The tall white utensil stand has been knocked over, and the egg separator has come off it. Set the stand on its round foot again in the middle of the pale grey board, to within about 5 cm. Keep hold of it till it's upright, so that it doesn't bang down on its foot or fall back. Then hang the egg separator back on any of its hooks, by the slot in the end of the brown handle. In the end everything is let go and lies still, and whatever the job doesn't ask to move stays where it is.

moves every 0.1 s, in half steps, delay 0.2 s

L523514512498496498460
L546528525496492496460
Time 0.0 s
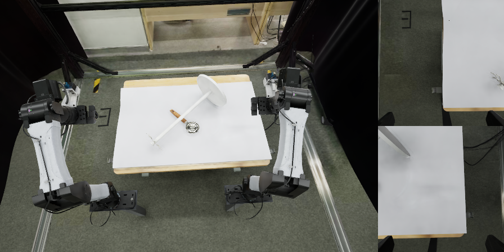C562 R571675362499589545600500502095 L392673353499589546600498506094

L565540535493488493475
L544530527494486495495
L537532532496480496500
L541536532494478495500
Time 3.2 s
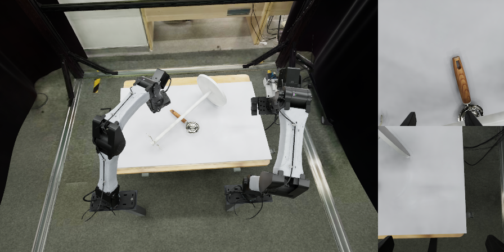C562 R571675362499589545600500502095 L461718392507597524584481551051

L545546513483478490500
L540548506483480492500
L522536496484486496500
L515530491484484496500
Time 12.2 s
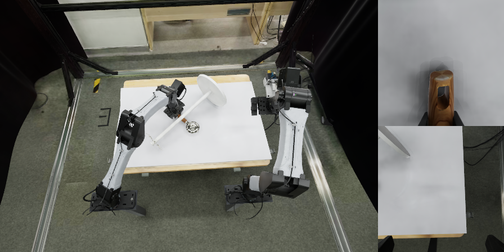C562 R571675362499589545600500502095 L478748397516598511567481572023

L499510494
L499510494
L499510494
L499510494
L499510494
L499510494
R500500500500500500476 L486496501
R500500500500500500476 L473482505
R500500500500500500486 L448478515
L430474521
R481510508503488494500 L406474533
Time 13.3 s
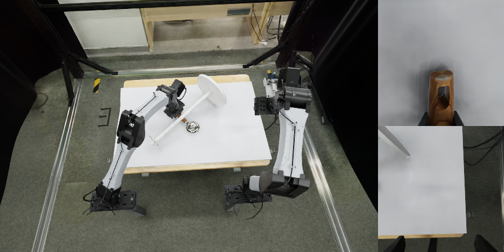C562 R571675362499589545600500502072 L478748397516598510567482572023

R460520516503476488500 L393472541504502504490
R456522520505472486500 L406472537506504505490
R453518523510468485500 L412472535508506505490
R455514528512468483500 L412472535508506505490
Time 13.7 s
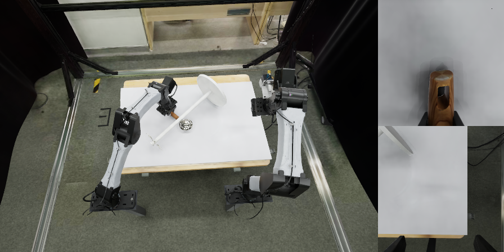C562 R567678363497590544600499509071 L467748401517598507566483574023

R459510526512470483500 L420472532508506505490
R459510528512470483500 L412464535508504505490
R459514528512470483500 L409456541508504505490
R459516528512470483500 L413452541508506505490
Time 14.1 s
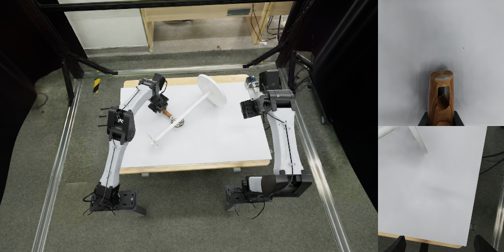C562 R559682365495589545596493526071 L456748405517598506566484573023

R455518530512468481500 L417430542519510506490
R452518533512466481500 L424408534527516507490
R459516530512470483500 L443400528531518507490
R452524535510466481500 L451376529545522509490
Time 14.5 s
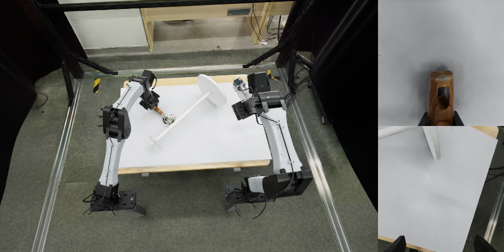C562 R552685368494588547590485541071 L444748409516599505567485573023

R446528537510460479500 L454354536557526508490
R459522532510470483500 L464358541556522506490
R480512522507482489500 L474368554550514503490
R475512524509478487500 L473374550554516503490
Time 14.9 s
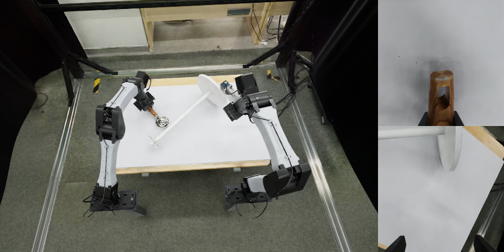C562 R543689372492587548579477556071 L438744406514599509574483566023

R455520530510466483500 L466376535557520508490
R438532534510456479500 L461356524563524508490
R455528528508468483500 L468352539562518506490
R478514520507482489500 L477364552556512504490
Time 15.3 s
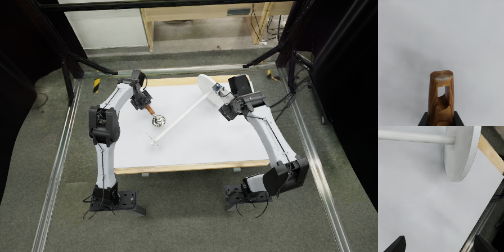C562 R538691374490586550570470565071 L436738406515597519579477557023

R473510523509478489500 L475372546558516506490
R457520528510466485500 L471376525559520508490
R440532532508456479500 L464358516565524511490
R455528526506466482500 L471350531564518506490
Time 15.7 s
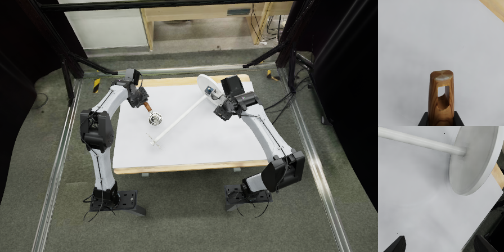C562 R534694377489586551560465572071 L434730408516593532582469547023

R476514518505480488500 L479360544556512504490
R476510520509476489500 L480366538558514504490
R461518524510466485500 L476370522559520508490
R447530527510456479500 L471352511567524509490
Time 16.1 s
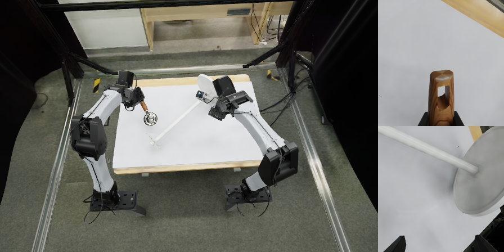C562 R527699380487586549544461581071 L431723407517588544587465535023

R458528522508466483500 L478348522564520504490
R476514516507478489500 L487358531558514502490
R474510517507474489500 L487362529560518504490
R464520520508464485500 L484364514562522506490
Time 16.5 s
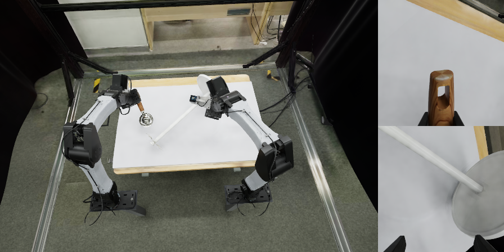C562 R521702382484585550526455586071 L428717405520582554590464522023

R451530525508456479500 L477348506570526507490
R462520522508466485500 L480346514566520505490
R474502517509478491500 L490358521558514504490
R472494519511474491500 L492358517560518506490
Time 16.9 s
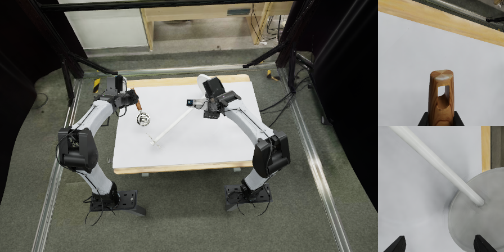C562 R518706384484586549512453587071 L427714404523576560592463511023

R463502524511464487500 L487358507566522507490
R455512528512454483500 L480342496574526508490
R464512520509462487500 L483342504568520507490
R473504513507474493500 L493354511560514506490
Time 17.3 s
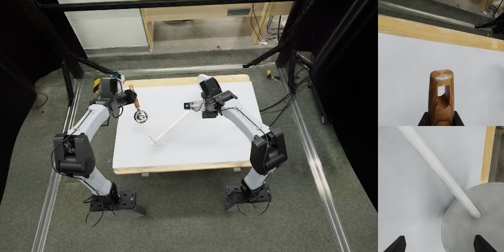C562 R514708386482586548494450586071 L425707404529567569593463497023

R469500513507470493500 L495354508562518506490
R462508516507462489500 L490352497567522509490
R456516520508452485500 L483338488575526510490
R464514514507462489500 L487342493569522509490
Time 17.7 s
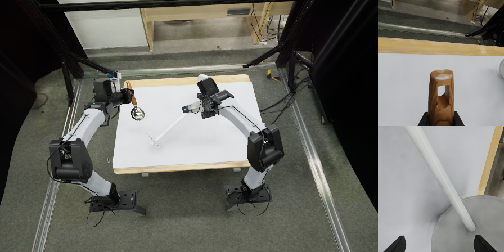C562 R511711388481586548479449583071 L424700404534557575592464485023

R475504510505474494500 L496354498559516508490
R475502510507470493500 L499354492563518510490
R471508513507462489500 L493350485569522511490
R473508511505466490500 L489356485563518510490
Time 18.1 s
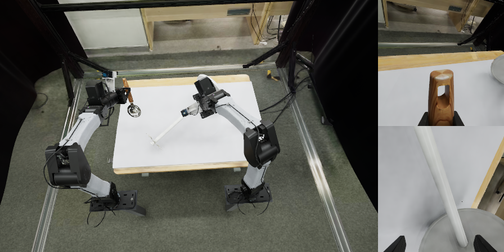C562 R508713390479586546463449578071 L423694403540546580591468473023

R477506508503476494500 L491362487557512508490
R479504506505474492500 L496358483559516510490
R479504508505470490500 L496358478563518510490
R479510510505468490500 L490356477565518511490
